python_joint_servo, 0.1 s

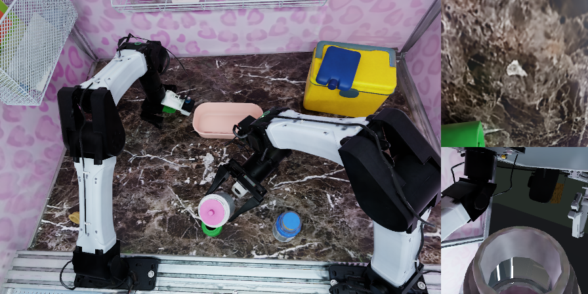R joints 42 117 76 -67 -79 63, 139 40 151, -70 70 -18, -68 -72 -15, 66. L joints -7 143 123 -73 0 96, 468 249 20, -5 1 -100, -97 22 5, 92. Camera -4 -8 699, 46 9 -88, 4 -100 -8
right.servo_j([0.725, 2.040, 1.329, -1.162, -1.383, 1.093])
right.gripper.move(0.066)
left.servo_j([-0.115, 2.490, 2.153, -1.266, -0.005, 1.682])
left.gripper.move(0.092)

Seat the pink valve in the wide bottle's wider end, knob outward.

right.gripper.move(0.024)
left.servo_j([-0.114, 2.468, 2.120, -1.218, -0.007, 1.682])
left.gripper.move(0.093)
